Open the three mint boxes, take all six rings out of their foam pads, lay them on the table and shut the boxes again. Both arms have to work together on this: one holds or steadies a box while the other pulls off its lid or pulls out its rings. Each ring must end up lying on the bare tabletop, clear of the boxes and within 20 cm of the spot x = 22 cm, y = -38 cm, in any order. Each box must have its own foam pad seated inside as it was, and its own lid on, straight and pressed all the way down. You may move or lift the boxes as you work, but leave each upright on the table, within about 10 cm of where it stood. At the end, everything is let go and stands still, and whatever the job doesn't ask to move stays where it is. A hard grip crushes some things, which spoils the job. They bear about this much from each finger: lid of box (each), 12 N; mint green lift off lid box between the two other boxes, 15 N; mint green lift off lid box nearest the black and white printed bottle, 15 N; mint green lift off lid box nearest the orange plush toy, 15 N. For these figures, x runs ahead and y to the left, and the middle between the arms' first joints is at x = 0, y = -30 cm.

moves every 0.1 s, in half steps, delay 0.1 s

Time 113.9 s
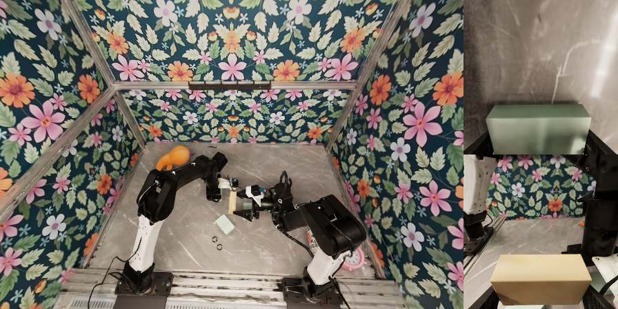C548 R497675341401505509509502600075 L475710372507600503504503400081

L483512472489500506500
L483512472489500506500
L481512472489500506500
L481512472486500508500
L481510472486500508500
L483510472489500506500
L483510472489500506500
L481510472489500506500
L481510472489500506500
L481510472486500508500
L483510472489500506500
L482508474489500506500
L482508474489500506500
L482508474489500506500
L482508474489500506500
L482508474489500506500
L482508474489500506500
L486508477489500506500
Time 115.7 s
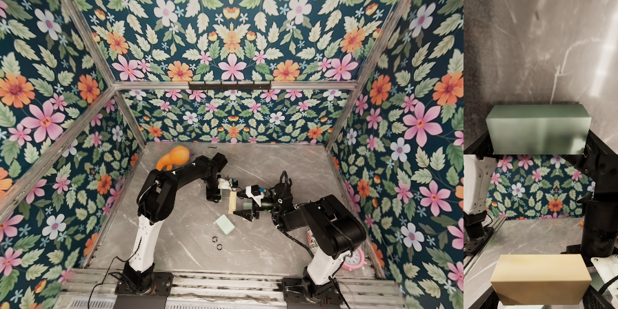C548 R497675341401505509509502600075 L474711371506600501504501400081

L491504484493500503500
L496502491
L499502494
L501500496
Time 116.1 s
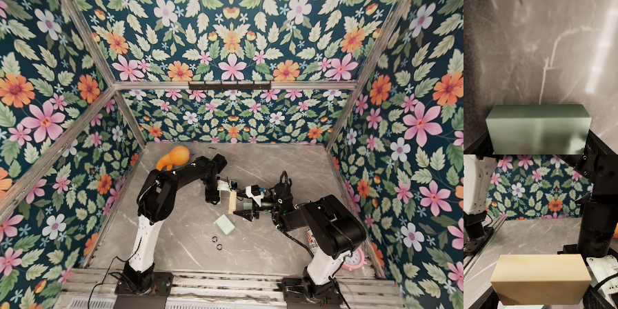C548 R497675341401505509509502600075 L473712369504600499504499400081

L501500496
L499500496498500500512
L499500496498500500512
L499500496498500500508
L501500496
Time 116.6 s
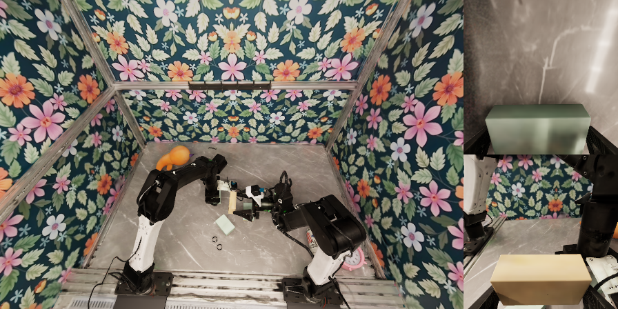C548 R497675341401505509509502600075 L473712369504600499504499400092

L501500496
hold
L501484496
L501470496
L502454498
L505440505
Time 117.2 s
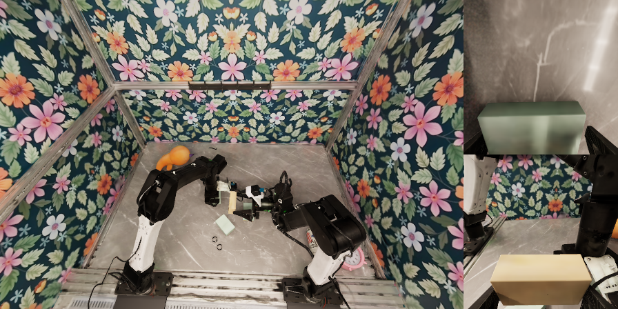C548 R497675341401505509509502600075 L472711367502600496504496400092

L509430506504500491500
L510426500505500485500
L515428486504502470500
L518428481504502456500
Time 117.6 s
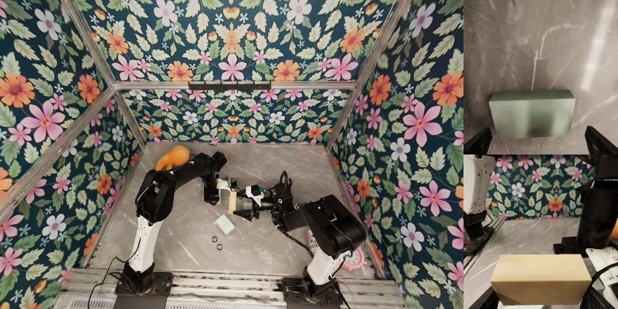C548 R497675341401505509509502600075 L473704367506600496504496400092

L519438475504504446483
L526442480505506440483
L535444484508506436490
L541442487508508434500
